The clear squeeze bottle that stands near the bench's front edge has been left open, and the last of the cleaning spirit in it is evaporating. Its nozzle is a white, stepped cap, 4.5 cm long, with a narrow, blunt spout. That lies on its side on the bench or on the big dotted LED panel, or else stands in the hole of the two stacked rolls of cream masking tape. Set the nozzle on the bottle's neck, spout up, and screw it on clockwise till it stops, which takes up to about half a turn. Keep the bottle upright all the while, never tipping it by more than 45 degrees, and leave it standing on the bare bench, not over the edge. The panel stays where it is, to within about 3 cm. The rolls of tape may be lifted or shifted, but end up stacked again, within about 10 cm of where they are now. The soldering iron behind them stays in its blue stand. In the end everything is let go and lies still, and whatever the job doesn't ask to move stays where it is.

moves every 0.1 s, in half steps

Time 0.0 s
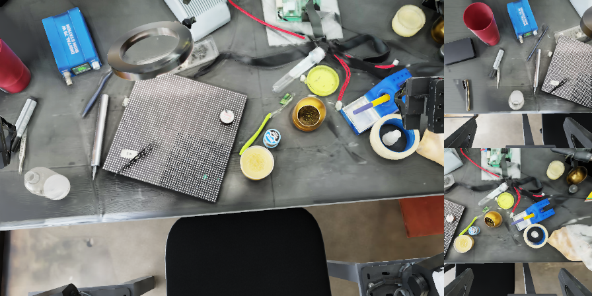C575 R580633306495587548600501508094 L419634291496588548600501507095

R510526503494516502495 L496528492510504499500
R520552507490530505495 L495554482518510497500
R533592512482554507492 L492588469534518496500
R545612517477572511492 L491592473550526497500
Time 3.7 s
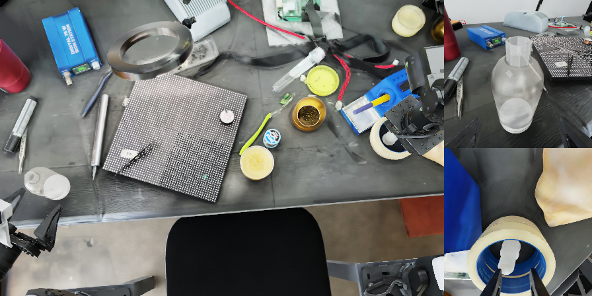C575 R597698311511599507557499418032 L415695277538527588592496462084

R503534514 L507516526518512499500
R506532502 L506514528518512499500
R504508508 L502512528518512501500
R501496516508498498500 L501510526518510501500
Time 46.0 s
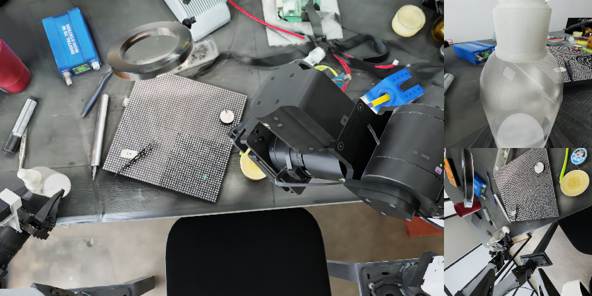C575 R512630287452583528566555449047 L417700285550511586587500450050

hold
L500500500498500500533
L500500500498500500533
L498498500500500500519
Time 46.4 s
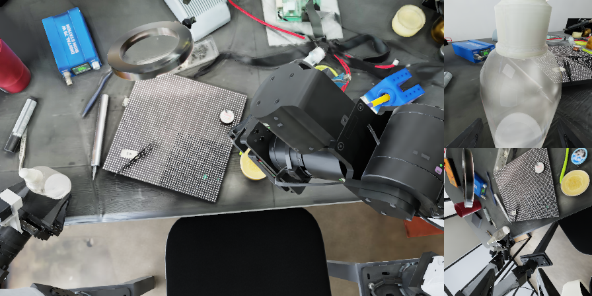C575 R512630287451583528566555449047 L418700284550512586587498450082

L496496502
L492488492496496506500
L485480483491492510500
L481474475489490513500
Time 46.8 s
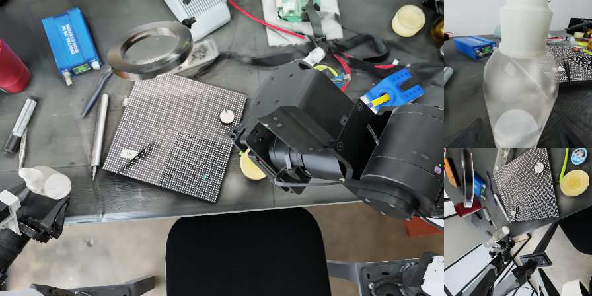C575 R512630287452583528566555449047 L418700283548514586588495452082

L484470471487490515500
L488472469485490515500
L488472469483490515500
L490474467483492513500
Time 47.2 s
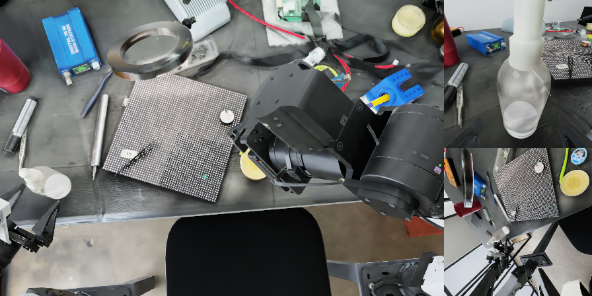C575 R512630287452583528566555449047 L414695278539524589592498460082

L494478466481492509500
L494478466481492509500
L490474467481492513500
L491478477487496511500
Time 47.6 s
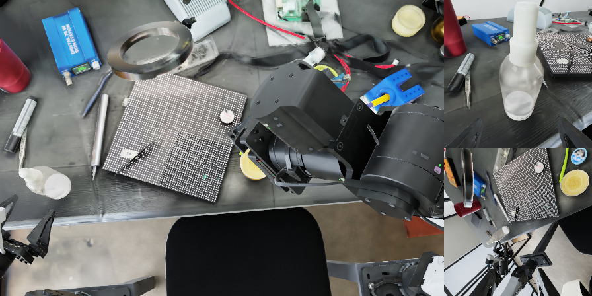C575 R512630287452583527566555449047 L413692273533534588594497466082

L495484488494500508500
L498492496498502506500
L496492500500502506500
L492492502502502508500
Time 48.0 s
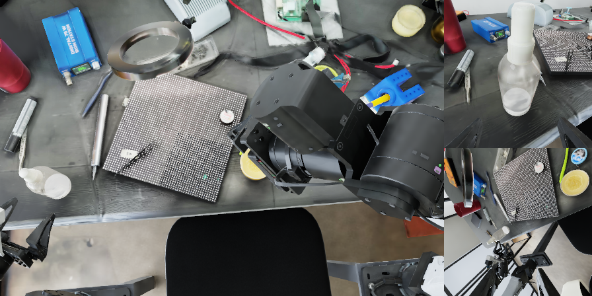C575 R512630287452583527566555449047 L413692272533536587594496466082

L492490502502500508500
L492490502502500508500
L492492502502500506500
L494496502
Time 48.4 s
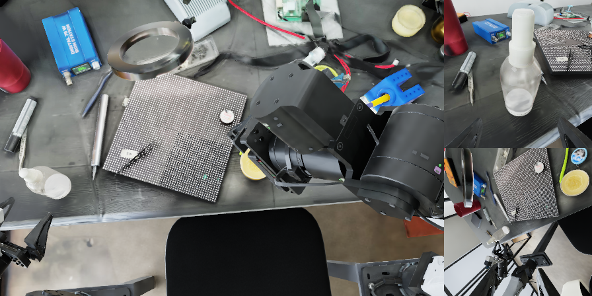C575 R512630287452583527566555449047 L412691272532537587594499466082

hold
hold
hold
hold
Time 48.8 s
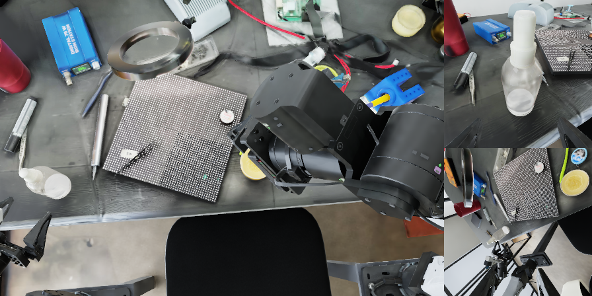C575 R512630287452583527566555449047 L412691272532537587594499466082

hold
hold
hold
hold
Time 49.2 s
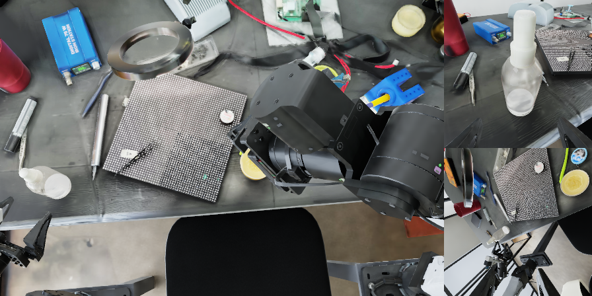C575 R512630287452583527566555449047 L412691272532537587594499466082

hold
hold
hold
hold
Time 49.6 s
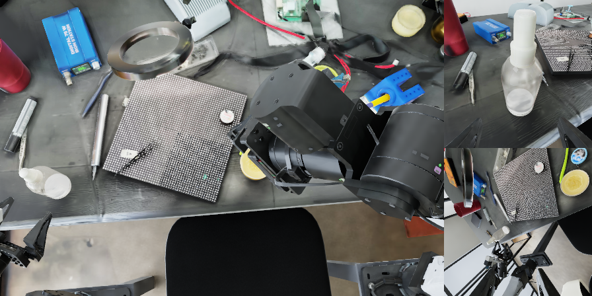C575 R512630287452583527566555449047 L412691272532537587594499466082

done
